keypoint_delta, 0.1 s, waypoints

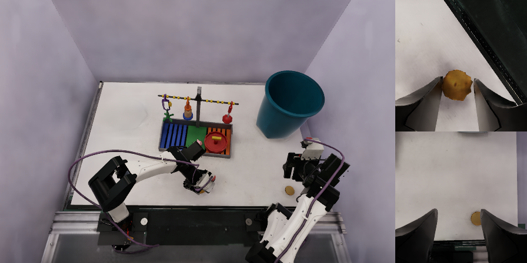R 387 785 295, 1 65 76, 100 0 -1, 57. L 40 928 244, 59 67 -44, -58 -2 -81, 40. Camera 987, 2 87 49, 100 -2 0

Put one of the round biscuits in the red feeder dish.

R501501500492499499501499500 L499466536540520592481518533
